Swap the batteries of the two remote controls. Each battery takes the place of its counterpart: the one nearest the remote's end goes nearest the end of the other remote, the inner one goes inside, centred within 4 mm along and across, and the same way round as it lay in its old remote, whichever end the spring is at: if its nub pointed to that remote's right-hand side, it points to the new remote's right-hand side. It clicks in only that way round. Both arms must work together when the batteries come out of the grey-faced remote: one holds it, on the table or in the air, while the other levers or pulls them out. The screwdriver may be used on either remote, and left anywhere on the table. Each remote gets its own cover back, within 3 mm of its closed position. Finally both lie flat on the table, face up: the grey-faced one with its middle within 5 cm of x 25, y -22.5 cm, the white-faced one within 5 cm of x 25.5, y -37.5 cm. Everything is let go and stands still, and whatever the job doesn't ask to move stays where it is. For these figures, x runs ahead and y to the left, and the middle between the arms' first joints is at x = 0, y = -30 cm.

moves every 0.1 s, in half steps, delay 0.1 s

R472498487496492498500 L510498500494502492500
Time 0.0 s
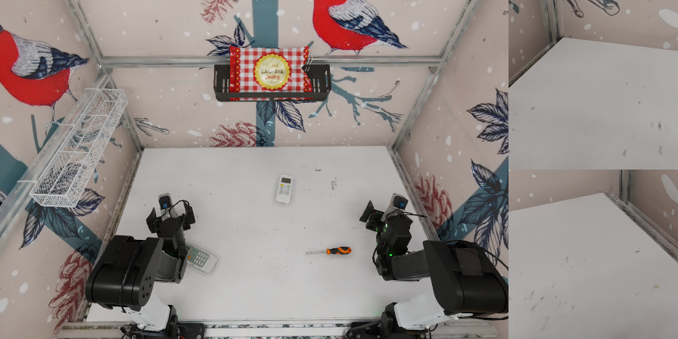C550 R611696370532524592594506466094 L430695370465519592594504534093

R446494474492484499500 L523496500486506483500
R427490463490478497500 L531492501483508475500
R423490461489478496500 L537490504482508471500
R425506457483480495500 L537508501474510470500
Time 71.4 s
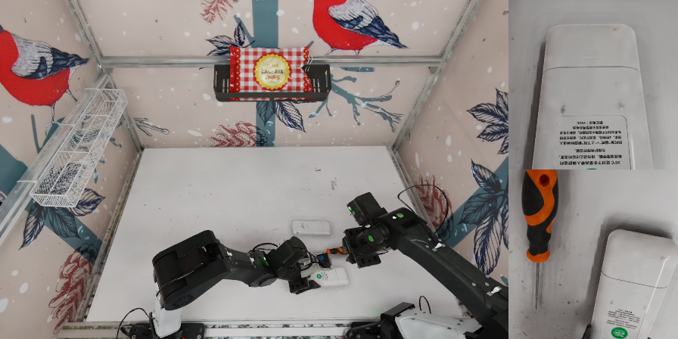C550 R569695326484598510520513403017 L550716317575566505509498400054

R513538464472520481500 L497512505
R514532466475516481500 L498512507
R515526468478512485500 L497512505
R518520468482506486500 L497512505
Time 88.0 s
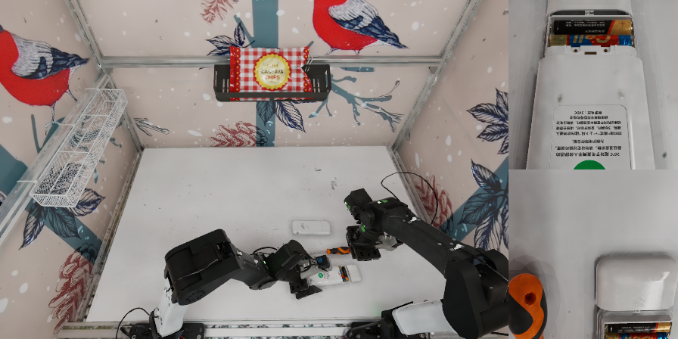C550 R578705335500600498509498400016 L552720319578562508509501400079

R454470580503512510500 L462422497
R452472578502512512500 L462408517504500492500
R449472581502512512500 L462412530501502492500
R451472577502512512500 L459432532499504496500
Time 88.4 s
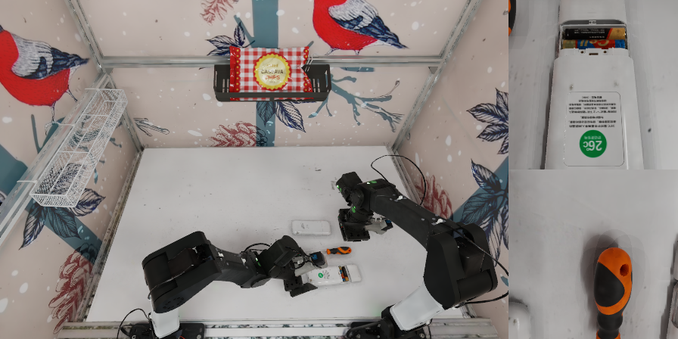C550 R574703348499600499504499400016 L545710321579561509510502401079

R448472577502512512500 L465458546498508497500
R447470575500512513500 L478470559498512497500
R447472572500512513500 L491472569499512493500
R459476545499508511500 L498476575499514493500
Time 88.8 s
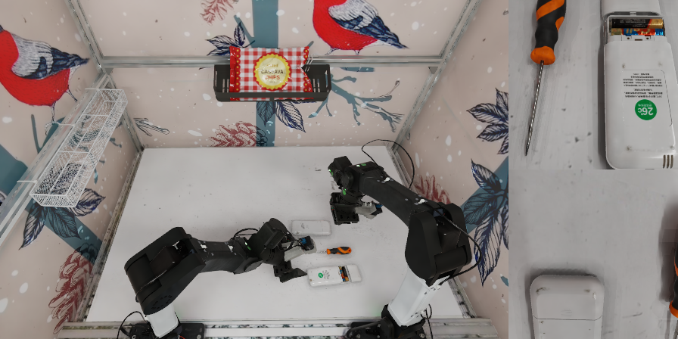C550 R569701362497600500500500400016 L539707331578562508510500401079

R470480516499506508500 L496486572498516494500
R478482497498504507500 L495488565498516494500
R479482496499502508500 L493486569499516493500
R477482500501502507500 L495486565499518493500
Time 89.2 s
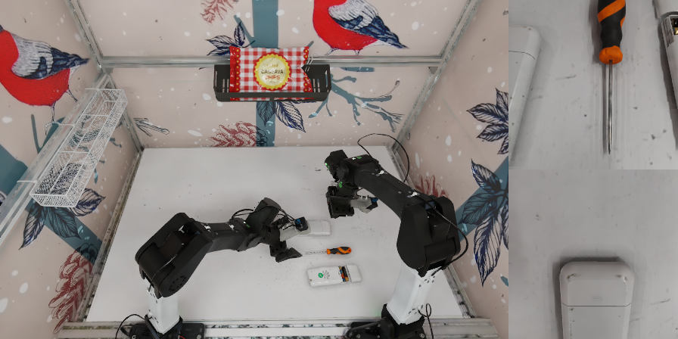C550 R568701364496600499498499400016 L537708344578562505507499400079

R478482502502502509500 L497484564499516493500
R478482502502502509500 L498484540498514494500
R478482502502502509500 L498484530498514494500
R478482502502502509500 L499484524498512494500
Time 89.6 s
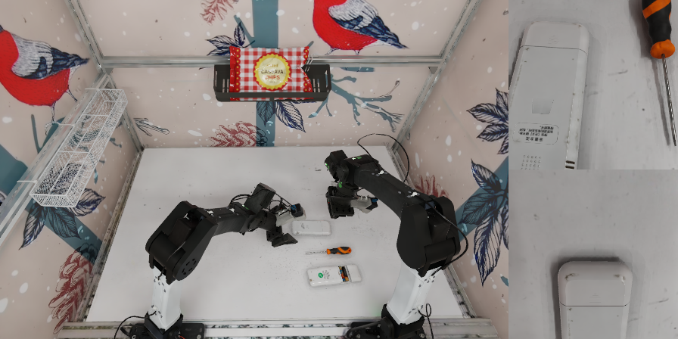C550 R568701364496600499498499400016 L535708354578562501503499400079

R478482502502502509500 L501484530498510494500
R481484502501502507500 L498486530498508494500
R485486504 L500484523498508494500
R492490503 L501484517498508494500
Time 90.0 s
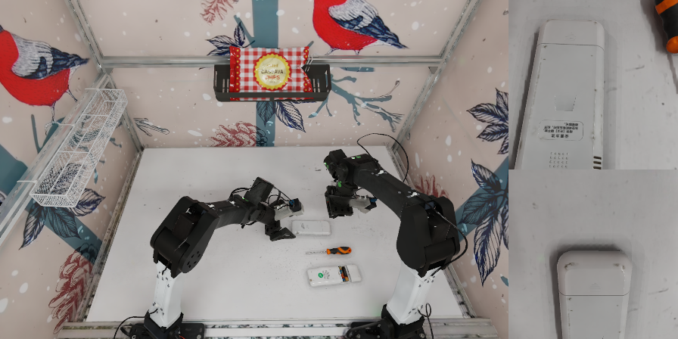C550 R566700364494600499498499400016 L534709359578562499500499400079

R496494501 L502484516498506494500
R498496501 L502482519498506494500
R497496502 L502484519498506494500
R497496502 L501482517498504494500
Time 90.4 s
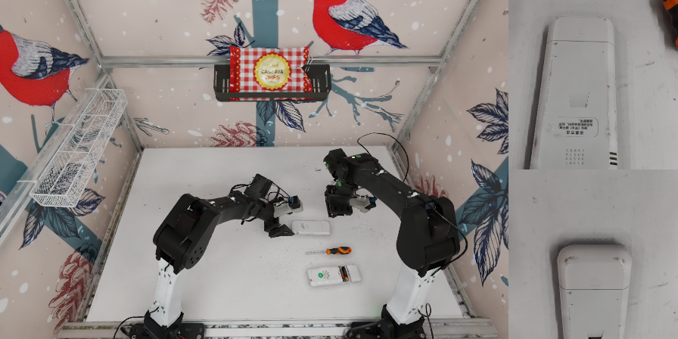C550 R565700364493600499497499400016 L534709361578562498499498400079

R497496502 L502484509498504494500
R497496502 L504482505497504492500
R497496502 L505482503498504491500
R497496502 L507480505498504491500
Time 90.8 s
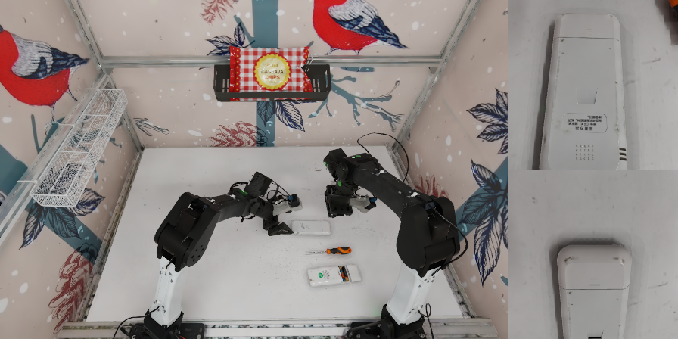C550 R565700364493600499497499400016 L534709362578562497498498400079

R498496504 L507480505499502493500
R500496503 L507480505499502493500
L507482505499502493500
L507482505499502493500
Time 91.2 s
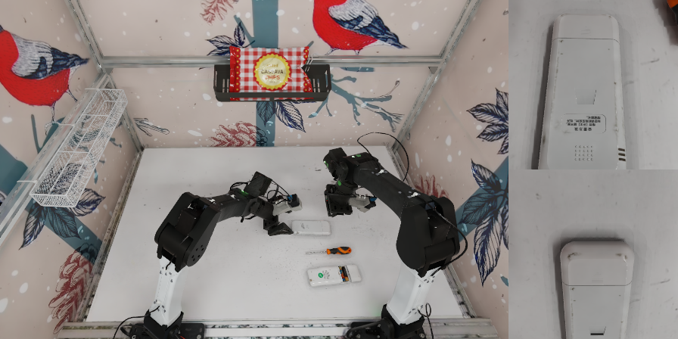C550 R565699364493600500497499400016 L534709362578562497498498400079

L507482505499502493500
L507482505499502493500
L507482505499502493500
L505482506499502493500
L504486505
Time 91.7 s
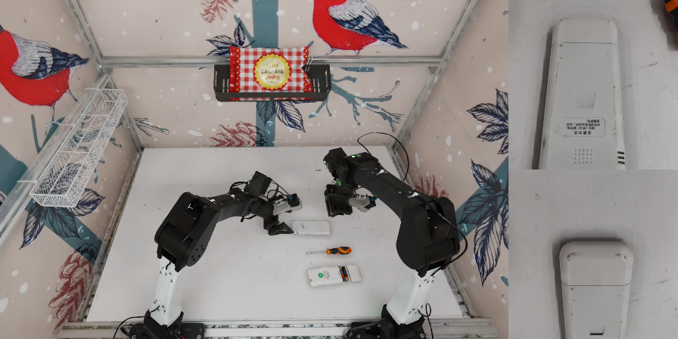C550 R565699364493600500497499400016 L534708362579561496497498400079

L501492502
hold
hold
L518518504
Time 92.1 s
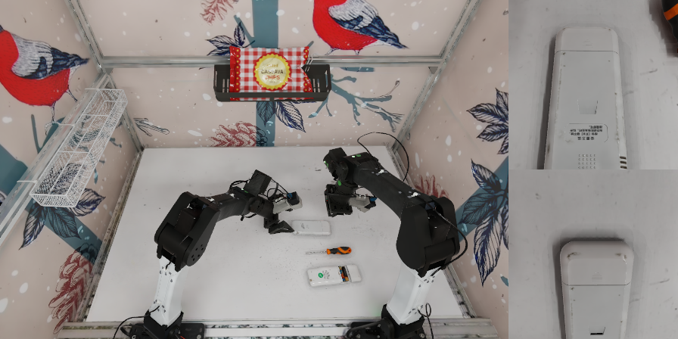C550 R565699364493600500497499400016 L534707362580560496497498400079

L531536506
L535540508
L535536505
L537522504
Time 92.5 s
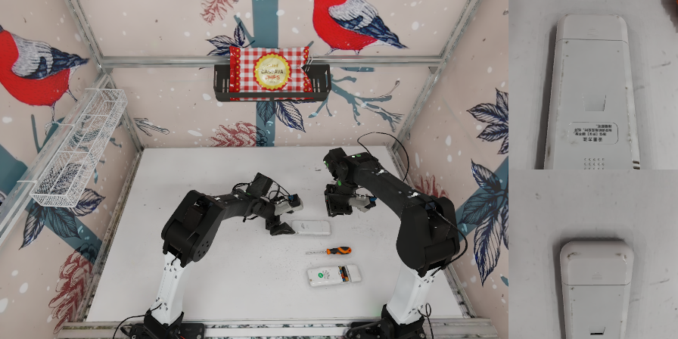C550 R565699364493600500497499400016 L537714363580560494497495400079

L536514510506498498500
L530514512506498498500
L521512511506496501500
L517512509506496501492
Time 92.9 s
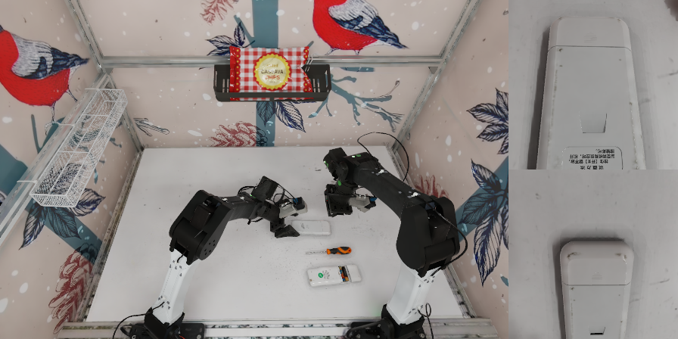C550 R565699364493600500497499400016 L541717363580559494496495400079

L518510506506496501492
L519512508506496501500
L519514508504496502500
L519514508504496502500
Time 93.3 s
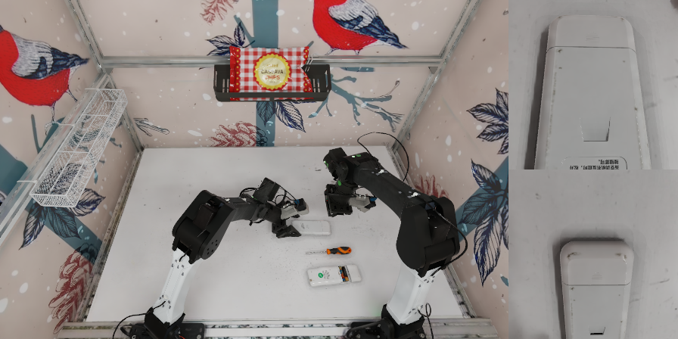C550 R565699364493600500497499400016 L542719363581559494496495400073

L515510509506496501500
L511506507506496501500
L508502507507496502500
L507502505505496503500
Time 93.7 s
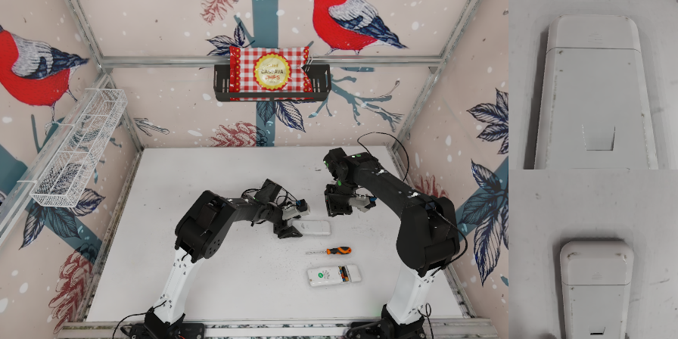C550 R565699364493600500497499400016 L543720363581559494496495400073

L507502505504496502500
L507502505
L507502505
L505502503
L505502503
L505502503
L505502503
L505504503
L505504503
L504504502
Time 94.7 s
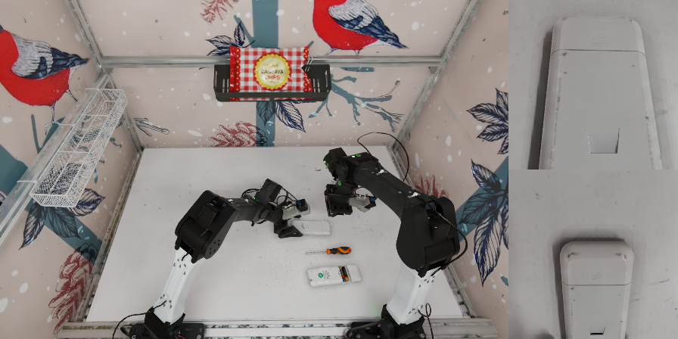C550 R565699364493600500497499400016 L543720364581559495496496400073

L504504502
L504504502
L503504500
L503504500
L503504500
L503504500
L503504500
L503504500
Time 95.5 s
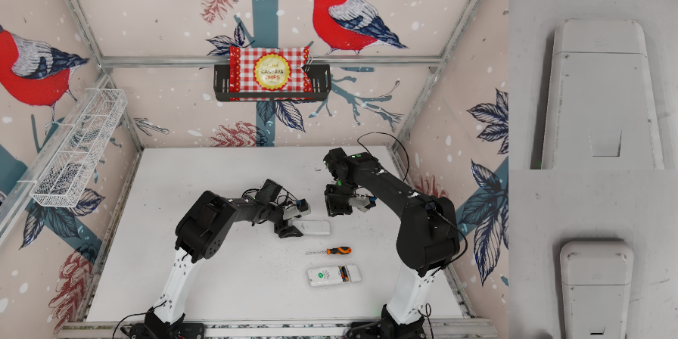C550 R565699364493600500497499400016 L544720364581559496497497400073

hold
hold
hold
L497504500
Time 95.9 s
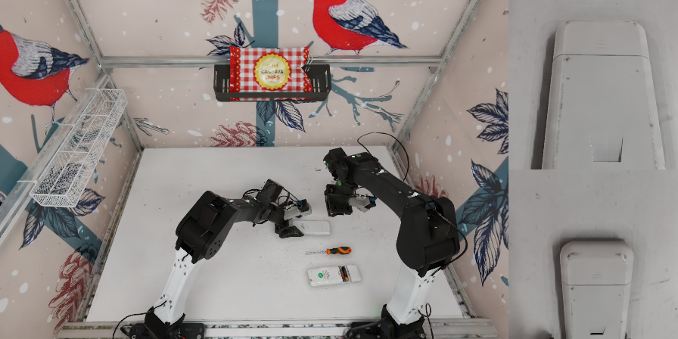C550 R565699364493600500497499400016 L544720364581559496497498400073

L497502500500500503470
L497502500500500503470
L497502500498500501484
L499502498498500501487
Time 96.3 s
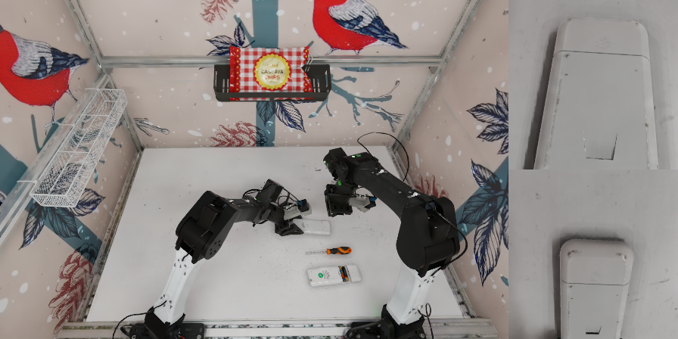C550 R565699364493600500497499400016 L544720364580559497498498400056

L499502498498500501487
L499502498498500501487
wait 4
R498530497501504494500
R496558495501506492500
R497582492498508488500
R498590491499508486500
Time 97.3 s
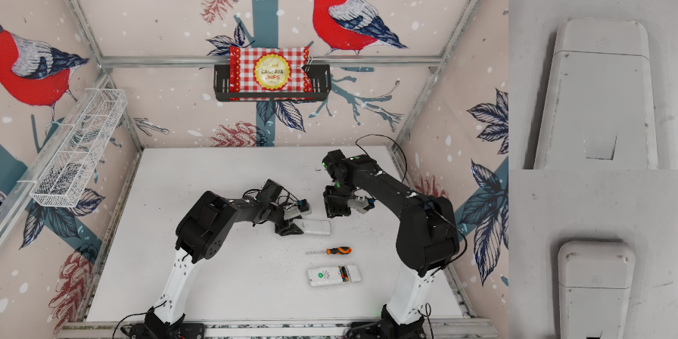C550 R564702363494600499496499400016 L544720364580559497498498400056

R500568500501508489500
R502552503505506491500
R503542508506504495500
R504546502503502495500
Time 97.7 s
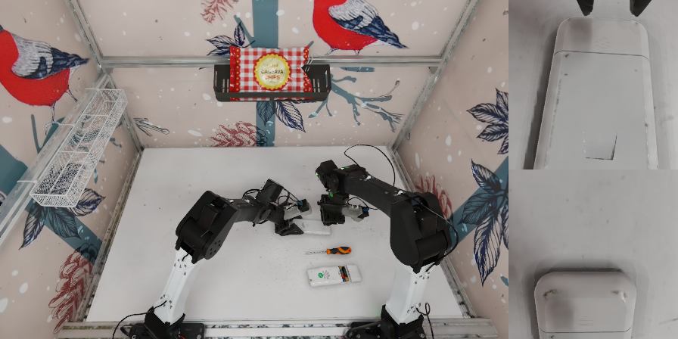C550 R564712363497600499493499400016 L544720364580559497498498400056

R504548499501502494500
R506538498
R508532494499500493500
R508528491498500494500
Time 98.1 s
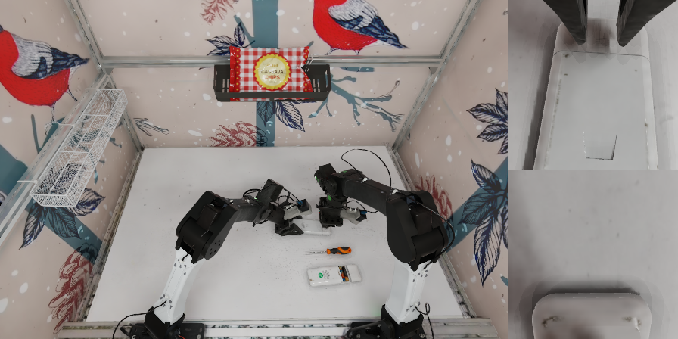C550 R564717363497600499492499400016 L544720364580559497498498400056

R510530487495500494500
R513532484493500491500
R514534482491500492500
R515538480490500490500
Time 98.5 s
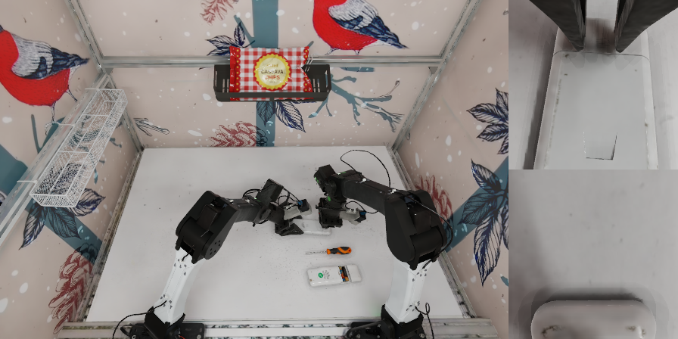C550 R564718363498600499492498400016 L544720364580559497498497400056

R515536480490500490500
R515536480490500490500
R515536480490500490500
R515536480490500490500
R515536480490500490500
R515536480490500490500
R515536480490500490500
R515536480490500490500
R524534479488500489500
R534534478489500486500
R540534476488502484500
R544534472488500484500
R543534474488500484500
R550534473488500484500
R553532473488500484500
R554532472488500484500
R554526475492500486500
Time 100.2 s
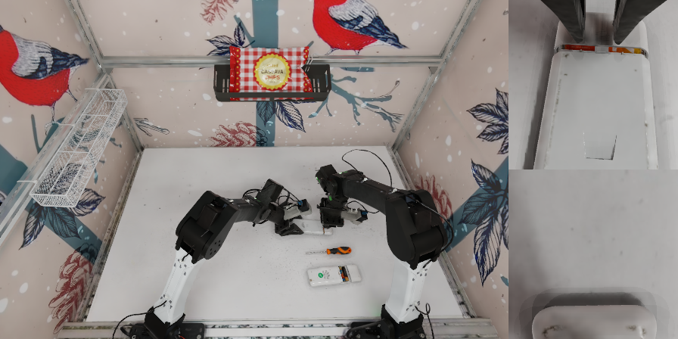C550 R566718363498600498491498400016 L544720364580559497498497400056

R554520478494498489500
R553520476494500489500
R544520478493500488500
R534520478493498488500
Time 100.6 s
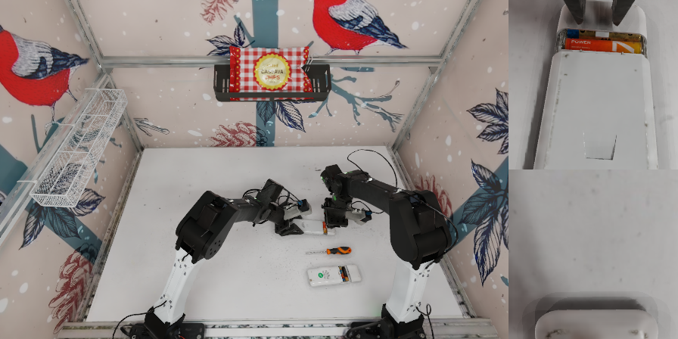C550 R569718363498600498491498400016 L544720364580559496498497400056

R530520476493498488500
R530520476493498488500
R530520476493498488500
R530520476493498488500
R530520476493498488500
R516506482498498491500
R504494486501498494500
R487492490502498496500
R474488493503498498500
R468492495
R463496496
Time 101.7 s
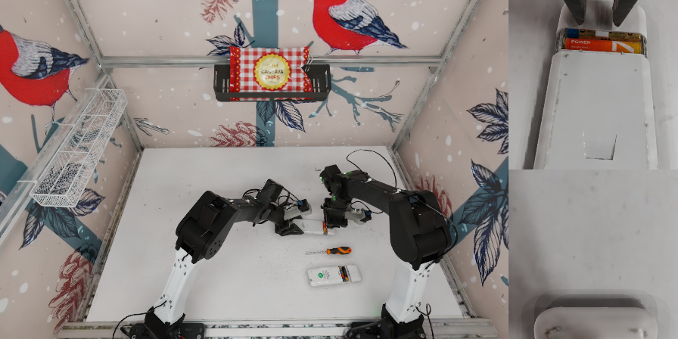C550 R567718363499600499492498400016 L544720364580559496498497400056

R480504498
R496510498
R516512498
R530512496
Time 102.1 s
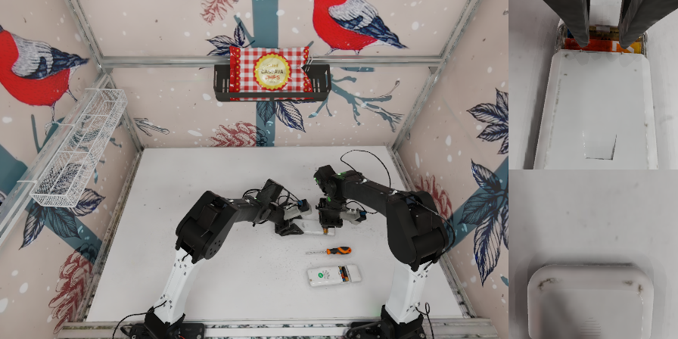C550 R564717363498600500493500400016 L544720364580559496498497400056

R538512493
R541510491
R534506491
R524502491
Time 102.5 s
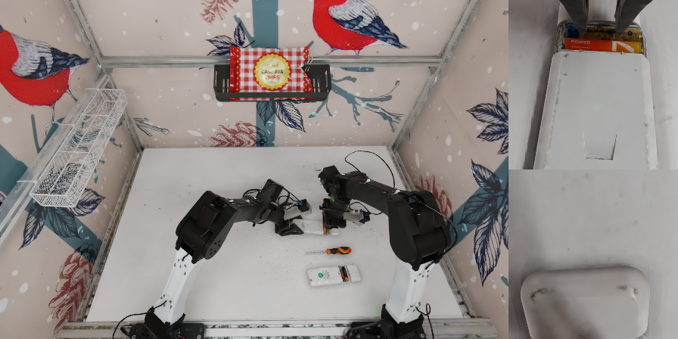C550 R567718363498600499491499400016 L544720364580559496498497400056

R523502490
R525504490
R530504489
R530502489
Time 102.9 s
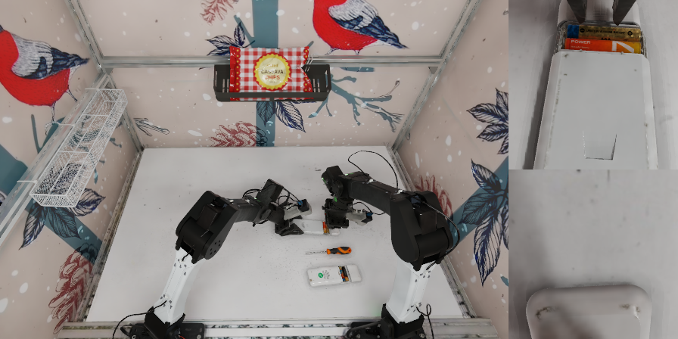C550 R570719363498600499491499400016 L544720364580559496498497400056

R525500490
R517498492
R512496493
R511496494
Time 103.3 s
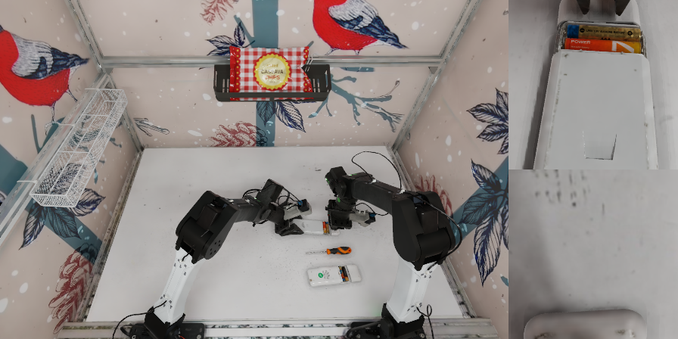C550 R572719362498600498491498400016 L544720364580559496498497400056

R511496494
R511496494
R511496494
R511496494
R511496494
R506496498
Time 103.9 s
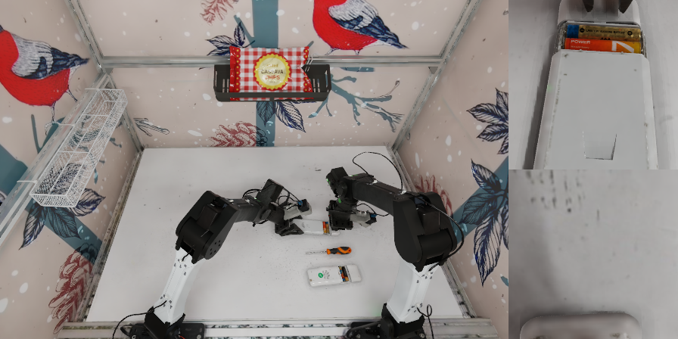C550 R573719362498600498492498400016 L544720364580559496498497400056

R504496502
hold
hold
R501468502 L499500498500500500525
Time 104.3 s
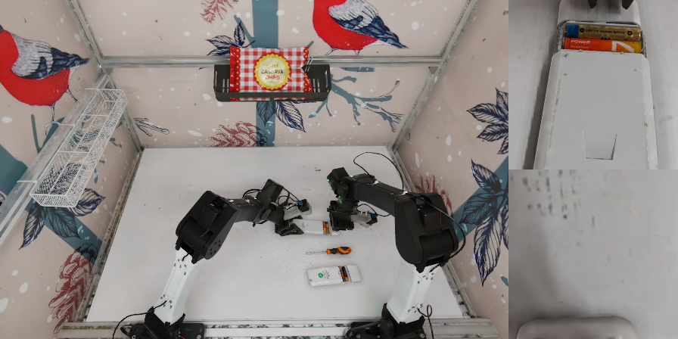C550 R573719361498600498492498400016 L544720364580559496498497400056

R501438502 L499500498500500500525
R501436502 L500500500502500499517
R500430500500488503500
R501436492494478505500
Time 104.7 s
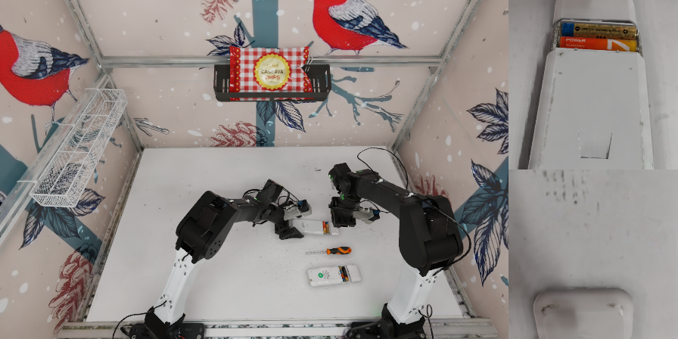C550 R573711362498600501493501400016 L544720364580560495497497400079

R501452489491480505500
R497468487492470509500
R495482481492460512500
R493488485493460513500 L491488502
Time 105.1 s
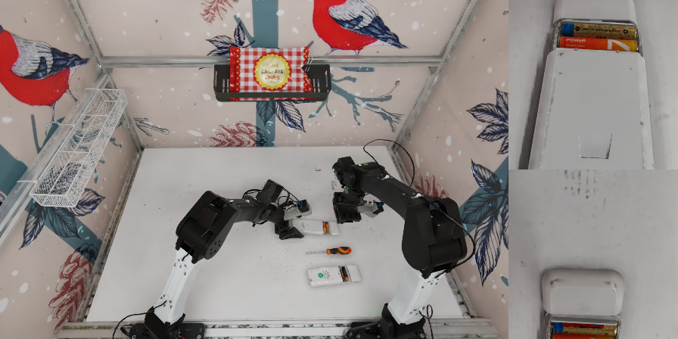C550 R574706361497600497506498400016 L544720364580559496497497400079

R491488489494466512500 L484478502
R491488492496472511500 L480470501
R491488495497478510500 L479464499
R490488497499484508500 L480460501
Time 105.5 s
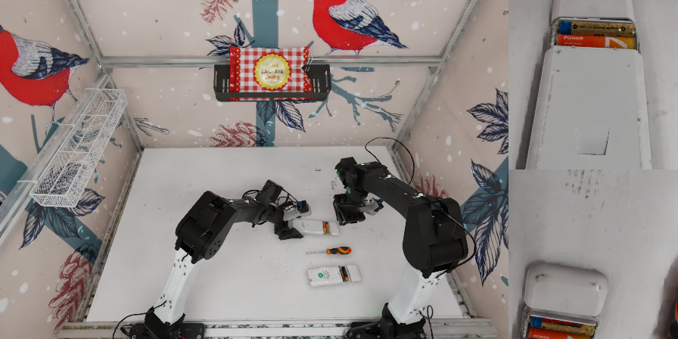C550 R575706359495600494521495402016 L543720363580560496497497400079

R492490499499488508500 L482454504
R490490500499488508500 L484450505
R492488499499490508500 L485446507
R492490499499490508500 L488442507506502495500
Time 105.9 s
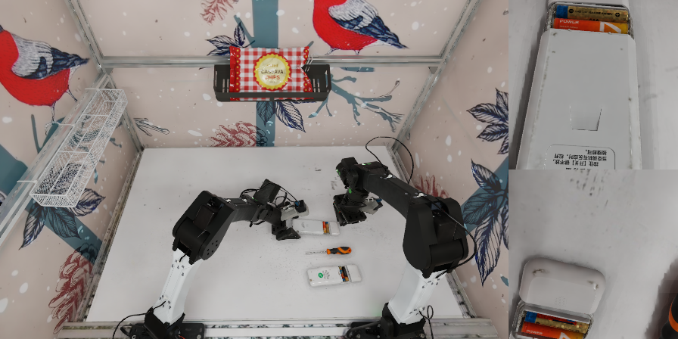C550 R575706359493600493527495404016 L540720362578562494498494400079

R490490500501492507500 L495442509508502494500
R490490500501496507500 L499444511509502493500
R490490500499498506500 L504444512511502491500
R491490502 L506444513513502490500
